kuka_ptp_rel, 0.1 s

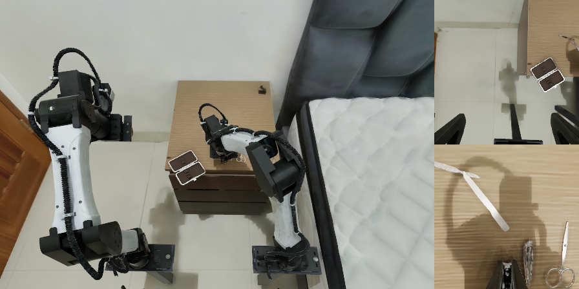R joints 33 117 75 -31 16 30, 389 -38 498, 39 -8 -92, -2 -100 8, 9. L joints 14 76 98 -84 5 11, 270 280 792, 47 2 -88, 3 -100 0, 94. Camera -157 -20 1374, 56 1 -83, 2 -100 0

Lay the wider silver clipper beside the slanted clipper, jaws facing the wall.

R: PTP_REL {A1 0.12, A2 0.03, A3 -0.59, A4 0.52, A5 -0.09, A6 0.00}
R: GRIP(0.0)
